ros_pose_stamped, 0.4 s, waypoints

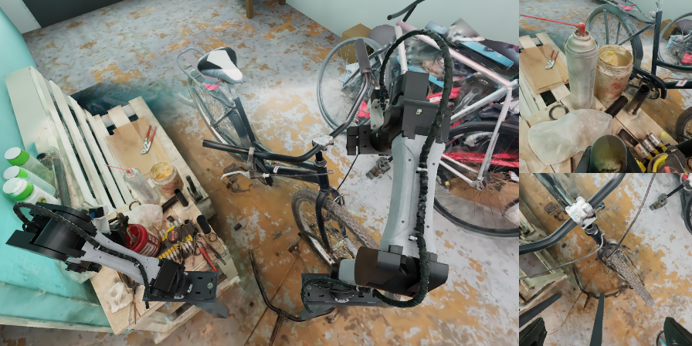R 283 -271 564, 47 0 -89, 0 -100 0, 93. L 215 477 239, 91 -10 -41, -4 -99 15, 23. Camera -139 -25 1111, 53 3 -85, 2 -100 -3
right_pose: {position: {x: 0.2834, y: -0.2711, z: 0.5635}, orientation: {x: -0.971, y: 0.002, z: -0.240, w: 0.001}}
right_gripper: {position: 0.0931}
left_pose: {position: {x: 0.2150, y: 0.4774, z: 0.2392}, orientation: {x: 0.840, y: 0.024, z: 0.537, w: 0.075}}
left_gripper: {position: 0.0235}

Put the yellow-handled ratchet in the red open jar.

right_pose: {position: {x: 0.2834, y: -0.2711, z: 0.5636}, orientation: {x: -0.971, y: 0.002, z: -0.240, w: 0.001}}
right_gripper: {position: 0.0932}
left_pose: {position: {x: 0.2093, y: 0.4728, z: 0.2196}, orientation: {x: 0.831, y: 0.015, z: 0.550, w: 0.078}}
left_gripper: {position: 0.0000}
